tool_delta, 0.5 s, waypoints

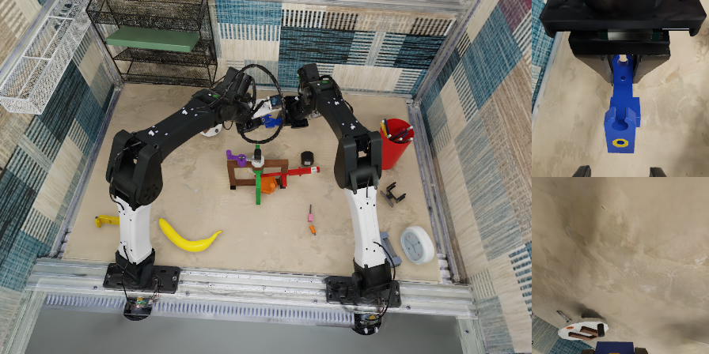R 70 854 700, -50 83 24, 23 39 -89, 22. L -7 769 643, 47 75 46, 24 39 -89, 33. Camera 946, 2 87 49, 100 -2 0

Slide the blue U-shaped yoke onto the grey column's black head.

R500500500500500500478 L500500542498498500501
